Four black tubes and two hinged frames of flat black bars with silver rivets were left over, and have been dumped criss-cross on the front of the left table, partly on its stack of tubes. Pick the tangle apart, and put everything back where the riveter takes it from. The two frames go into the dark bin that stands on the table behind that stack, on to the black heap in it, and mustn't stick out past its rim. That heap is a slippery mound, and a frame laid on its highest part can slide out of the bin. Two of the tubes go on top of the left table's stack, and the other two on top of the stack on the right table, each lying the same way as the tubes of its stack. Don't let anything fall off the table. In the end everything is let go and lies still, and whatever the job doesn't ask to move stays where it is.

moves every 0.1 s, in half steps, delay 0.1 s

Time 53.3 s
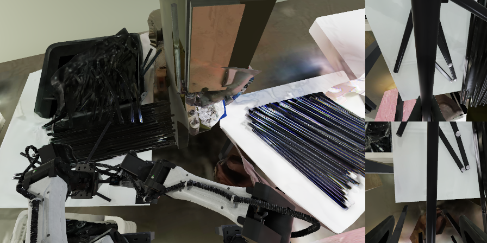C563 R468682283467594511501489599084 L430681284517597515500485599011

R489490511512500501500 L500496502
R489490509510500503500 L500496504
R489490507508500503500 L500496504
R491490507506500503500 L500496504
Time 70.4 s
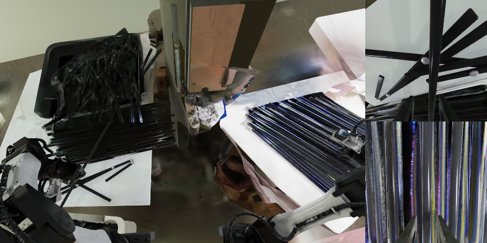C563 R654687309484594529564488576026 L406693295520597513408513538033

R484436482500498502507 L494526521505498507500
R475418473500498500507 L494520518504498504500
R471430473 L495514514
R457416465502498496511 L497510512
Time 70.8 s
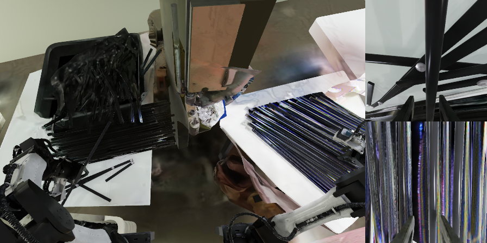C563 R652684307480594527565492576033 L406697297518597515408511537033

R446408460505496492511 L499506508
R444414460505496492505 L499506508
R448420462505496492507 L499506508500500500466
R448432462505494492507 L499506508500500500466
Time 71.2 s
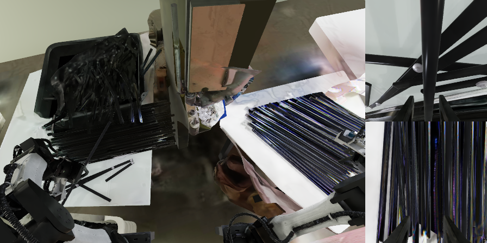C563 R645675302480594528566492575045 L406697297517597515408511537023

R459450472502494496500 L499504506500500500488
R474460483503492494500 L499504506500500500490
R489468493503492494500 L501504506500500500490
R490472495503492494500 L501504506500500500490
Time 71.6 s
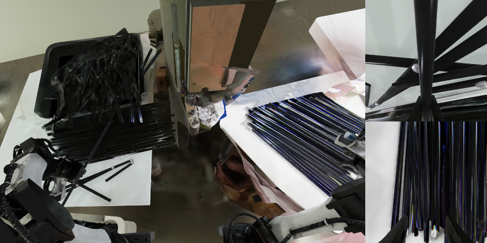C563 R641671298480594528566492575050 L406698297517597515408511537010

R490472495503494494500 L498476500
R492472495503494492500 L497448492
R492472495503494492500 L498424478508508501490
R492472497503494492500 L499400468518516504490
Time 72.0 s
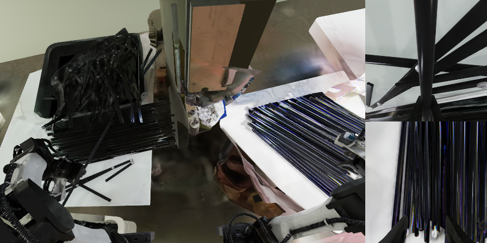C563 R640671298480594528566492575050 L406697296518597513408512537010

R492472497503494492500 L496410476521516506490
R492472495503494492500 L508426483528524505490
R492472495503494492500 L519446490534532501490
R492472495505494492500 L527454493540538504490
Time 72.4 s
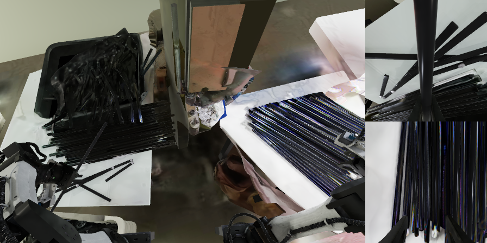C563 R640671298480594528566492575050 L404686291514597520410504543010

R492472497503494492500 L528456497544540506490
R492472497503494492500 L529460515547542513490
R492472495503494492500 L523462529551542517490
R492472495503494492500 L518468540552542523490
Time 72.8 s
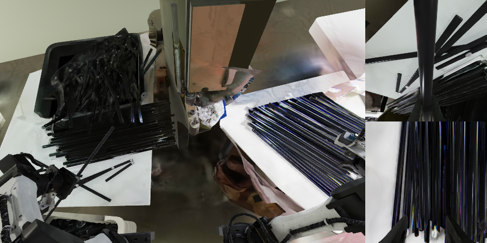C563 R640671298480594528566492575050 L409683288516594530418496557010

R492472497503494492500 L513468550553540528490
R492472497503494492500 L512470558555538534490
R492472497505494492500 L514472562554536538490
R492472495503494492500 L517478566554536542490
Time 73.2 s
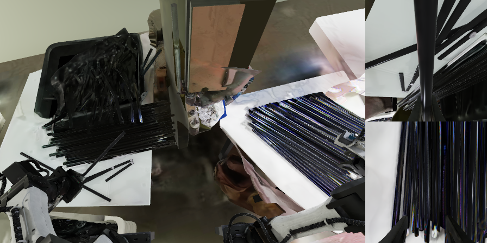C563 R640671298480594528566492575050 L413684289514589543428479567010

R492472497503494492500 L519480568554536544490
R492472497503494492500 L522486565554534546490
R492472497503494492500 L522488563553532548490
R492472497503494492500 L524484581553532552490
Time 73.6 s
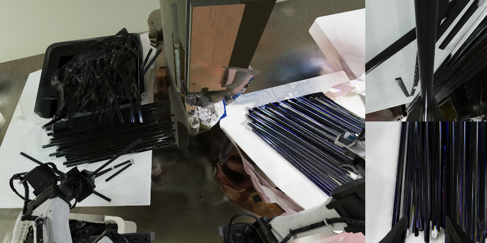C563 R640671298480594528566492575050 L420689292508584554443459572010

R492472495505494492500 L524476601553530556490
R492474495503494494500 L507462593546522545490
R492480497502494496500 L492444602543510537490
R494488497 L482436613539502532490
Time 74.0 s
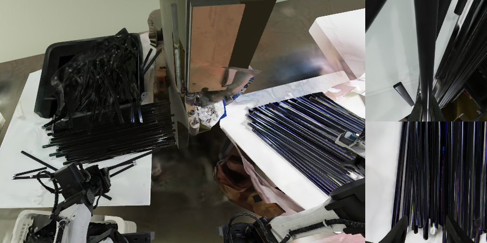C563 R640668298481594528565490575050 L428693299504578563464443574010

R496490498 L493438626535506532490
R498490500 L491434610534504524490
R498490500 L482418617536500522490
R498490500 L483414623534498520490
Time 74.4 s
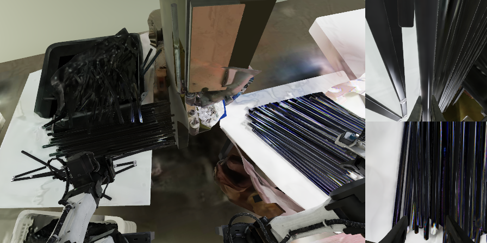C563 R640668298481594528564490576050 L430694309500576565473437573010

R498490500 L492416636532502519490
R498490500 L491422612531500515490
R498490500 L489430605529500513490
R498490500 L492438602527500513490
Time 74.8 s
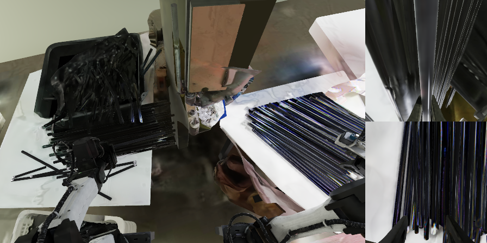C563 R640668298481594528564490576050 L431690321498574568477434571010

R500490500 L497442608527502513490
R500492500 L497440592529502511490
R502492500 L494446582529500511490
R502492500 L492452576527500509490
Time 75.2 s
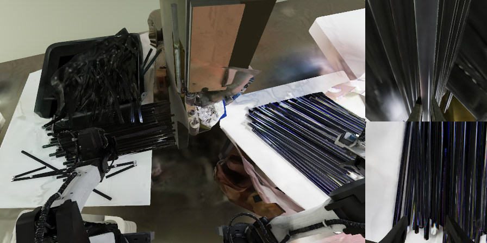C563 R639668298481594528564490577050 L432691329497573568480433572010

R502494500 L494456578527500509490
R502494500 L494454576527500509490
R500500500500500500500 L500500500500500500490
L500500500
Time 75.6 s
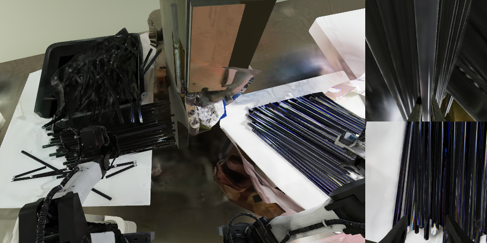C563 R639668298480594528563490577050 L432692331496574568481433572010

L500500496
L502500496
L502500496500500500516
L502500496500500500516
L503500494498500500514
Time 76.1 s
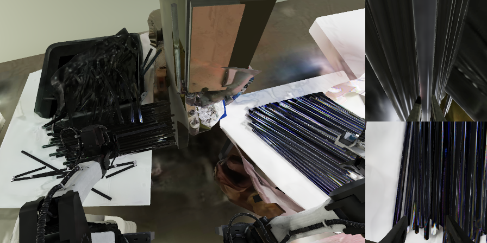C563 R639668298480594528563490577050 L432691332495572569481432571018

L503508490
L503508488
L503508488
L504478482
L503448474
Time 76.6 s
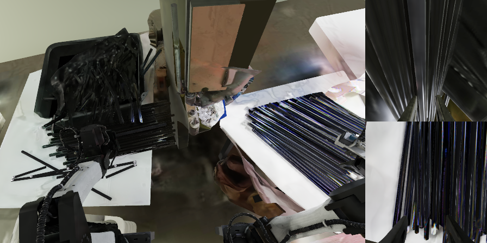C563 R639668298480594528563490577050 L431691333495572569481431570025

L517456451492500501510
L530464445494498503510
L539478438495496508505
L534502423485496509511
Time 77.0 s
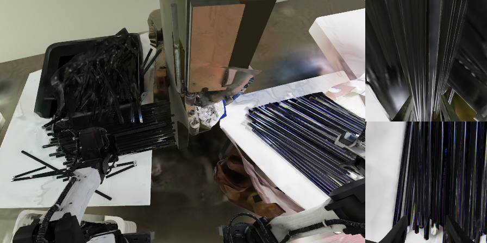C563 R639668298480594528563490577050 L435688324495577564481436575035

L518508419481492510510
L503504432483490512505
L471490453478492514500
L439478470475494513500
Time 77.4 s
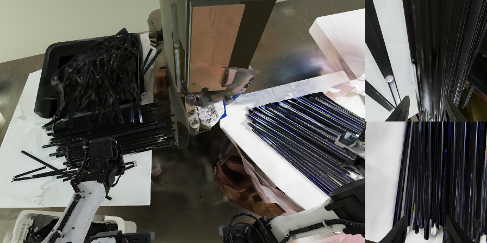C563 R639668298480594528563490577050 L439691311492584554483445582045

L423464486476498514500
L412456499476502516500
L414464495474508515500
L412468491471510513500
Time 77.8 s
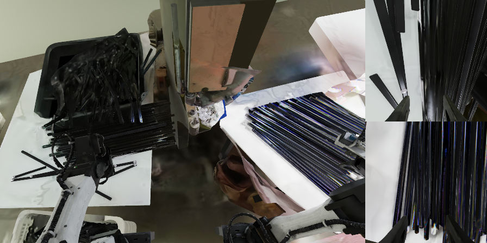C563 R639668298480594528563490577050 L428688307485590541480457588045

L434472493479512512500
L435474489479512512500
L429476485477512512500
L409476483473508511500
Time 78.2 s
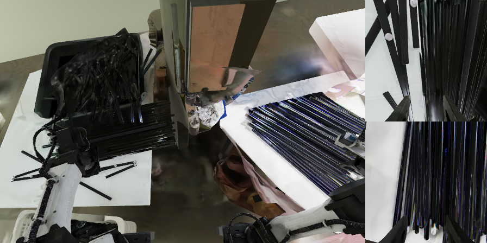C563 R639668298480594528563490577050 L417686305483594529482468593045

L429476491479508512500
L429476489479510512500
L425478484475510511500
L405478484471508511500
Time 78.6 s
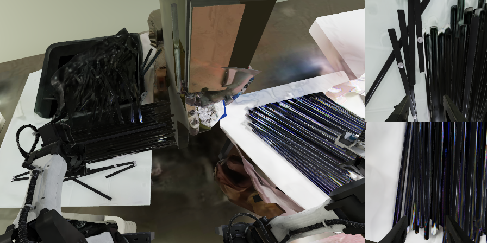C563 R639668298480594528563490577050 L406684302480597517483479596045

L423480488477508512500
L427482489477508512500
L425484486475508511500
L413484489473506511500
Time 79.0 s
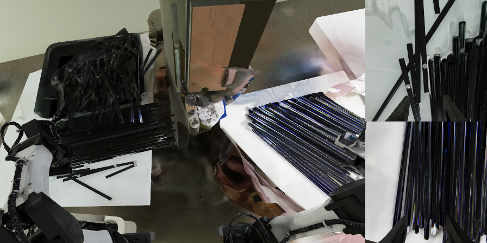C563 R639668298480594528563490577050 L395684300477597505484491598045

L429484491479506510500
L445494490483506508500
L457502492485506507500
L456508494487506507500
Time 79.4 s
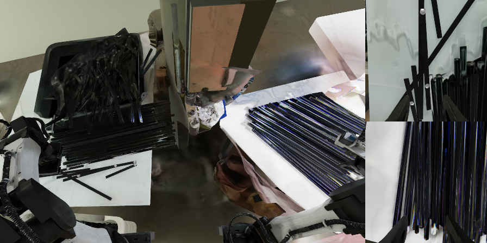C563 R639668298480594528563490577050 L385684299475597495484501599045

L456506498489504507500
L460502500493504507500
L465492506497504508500
L469494505499504508500
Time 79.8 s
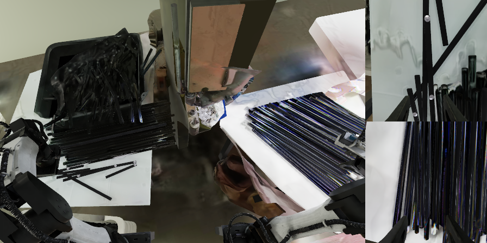C563 R639668298480594528563490577050 L382687297475596490485507599045

L471498507501504508500
L469502509501504508500
L469508509501504508500
L471508509501504506500
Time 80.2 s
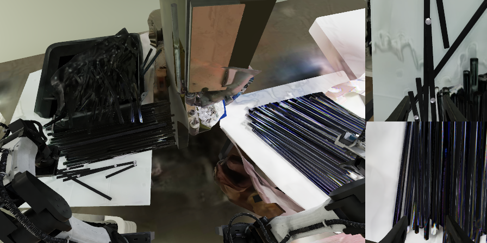C563 R639668298480594528563490577050 L381688297475596489485507599045

L473504507501502506500
L475502508501502506500
L479500508501502506500
L479498510501502506500
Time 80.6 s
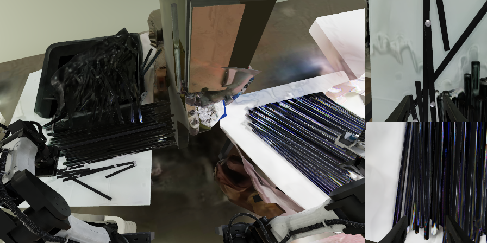C563 R639668298480594528563490577050 L380689296475596489485508599045

L479498510501504506500
L479498510501502506500
L479496510501502506500
L479496510501502506500
L479496510503502508500
L479496510503502508500
L479496510503502506500
L479496508501502506500
L481496508501502506500
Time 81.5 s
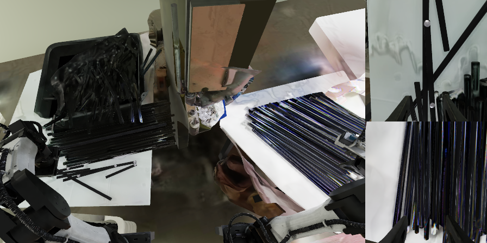C563 R639668298480594528563490577050 L380689297475596489485507599045

L481496508501502506500
L467498505501502514500
L454502501500500520500
L432520497499500528492
L418534492497498532492
L420544492497500528495
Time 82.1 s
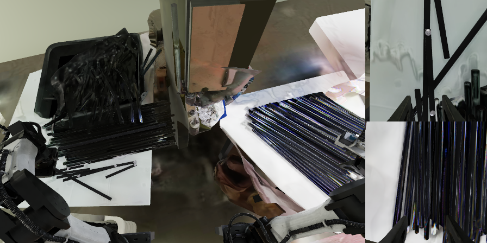C563 R639668298480594528563490577050 L376691296469594488484507598039

L430544499500500524500
L441534504502502518500
L449526507503504514500
L459522508503504512500
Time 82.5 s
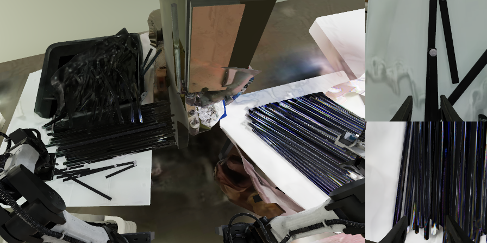C563 R639668298480594528563490577050 L370698293463592486482508598037

L469524507501504510500
L475526506501504510500
L477526506501502508500
L479530504499502508500
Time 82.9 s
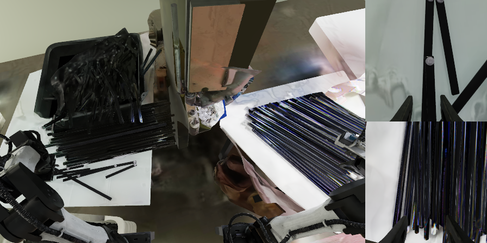C563 R639668298480594528563490577050 L367701294461591487482506598037

L484538500
L488530499
L492524495
L497524494496502498463
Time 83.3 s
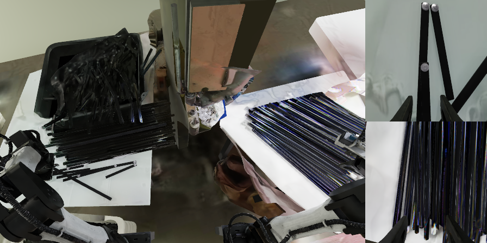C563 R639668298480594528563490577050 L365701295458590489482504598037

L497524494494502497463
L499524494494502497484
L499524494494502497484
L499524494496502498484
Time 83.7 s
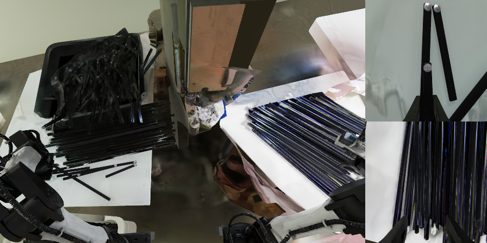C563 R639668298480594528563490577050 L365701295457590489482504598017

L499504494496502498490
L499484492494502497490
L499444494494502497490
L499404494
L496376498
L489358505504502504490
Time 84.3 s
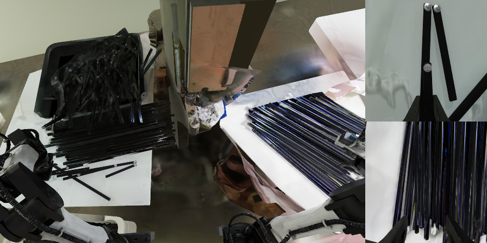C563 R639668298480594528563490577050 L366698294461591485482509598017

L489386505505502507490
L494424501506502505490
L496458498
L494466501
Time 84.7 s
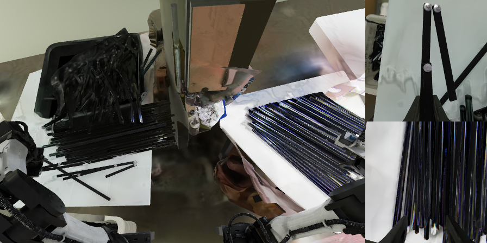C563 R639668298480594528563490577050 L366686294460591485482508598017

L489464505505502507490
L487464509507502507490
L487464509507502509490
L485464509507502509490
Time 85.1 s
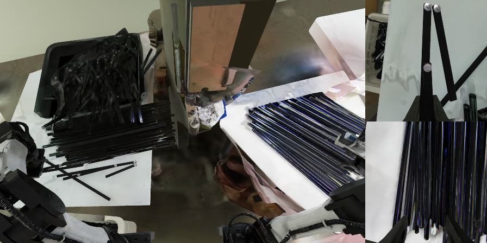C563 R639668298480594528563490577050 L367686293462591484482510598017

L485464511507502509490
L485464511507502509490
L485464509507502509490
L485464511507502509490
L485464509507502509490
L488448519509512507490
L491432527512524505490
L496410542514538503490
L498388556518548502490
L501378564520556504490
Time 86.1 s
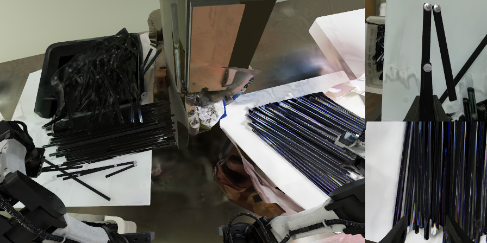C563 R639668298480594528563490577050 L367683295462592487491510599017

L505380565520560502490
L514388564518562504490
L517392568518564504490
L523394573518566506490
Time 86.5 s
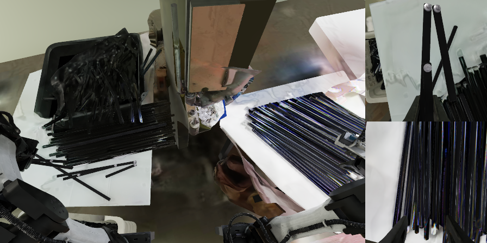C563 R639668298480594528563490577050 L367671301462593501515505599017

L522392577519566508490
L524392579521566512490
L524396581523566512490
L528402583523564514490
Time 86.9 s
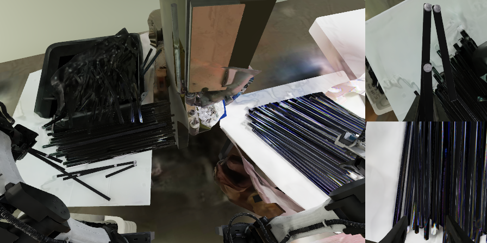C563 R639668298480594528563490577050 L370662310465593514542502591017

L527406587522564516490
L529414593522564518490
L528420595522566518490
L528430599522564520490
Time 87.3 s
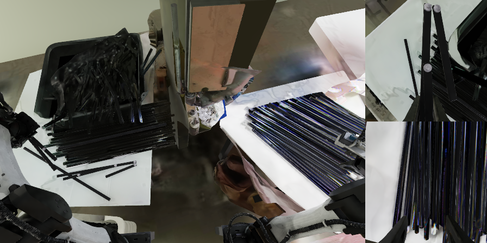C563 R639668298480594528563490577050 L374654320467590528565500576017

L525440605522564520490
L527450611522562522490
L524452619526562525490
L522448623529562529490
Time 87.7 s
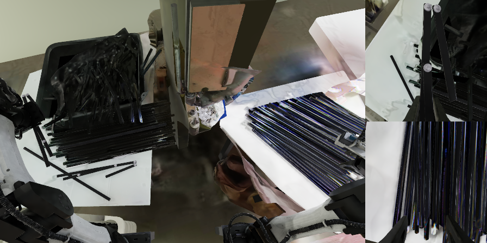C563 R639668298480594528563490577050 L379650330471588539583503556017

L521442629531562531490
L521438633533562533490
L520436637535560534490
L522438637535558536490
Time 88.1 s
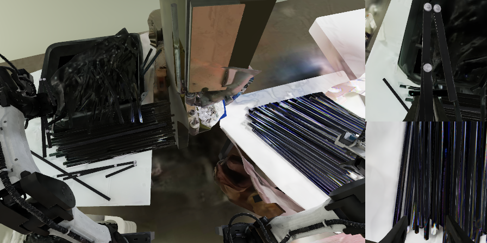C563 R639668298480594528563490577050 L383649343475584549594509533017

L522438635537558536490
L515440608533546530490
L515438608533544530490
L516434614533544532490
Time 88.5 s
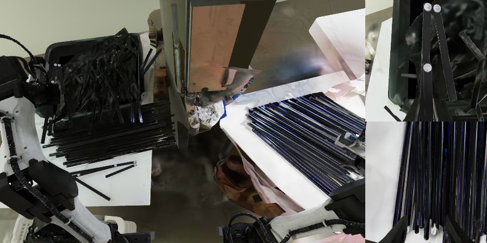C563 R639668298480594528563490577050 L387649356479579558598518512017

L516434604533540528490
L523442609531542529490
L525448611531544529490
L519446605531538527490
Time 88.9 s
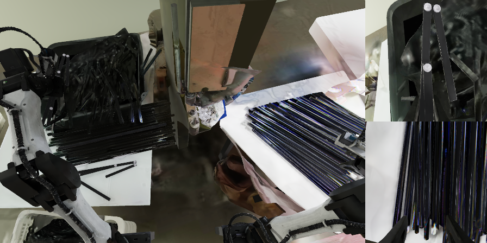C563 R639668298480594528563490577050 L388648367481574565596527498017

L522464601531538527490
L521474593530536525490
L517474590532534525490
L514474582532528521490
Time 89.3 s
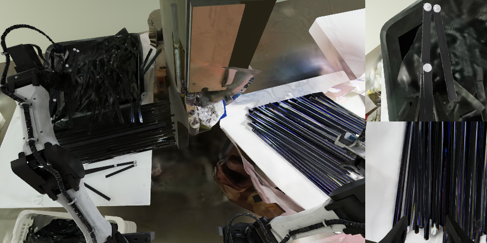C563 R639668298480594528563490577050 L390651377484571569593535486017

L513472570530522517490
L510468559531520515490
L511478553527518513490
L511482547523516510490
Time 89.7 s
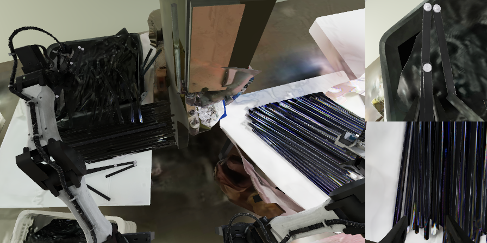C563 R639668298480594528563490577050 L390654382484567572590541482017

L512478543523514508490
L512478543523514508490
L512484541521514506490
L512478539521514506490
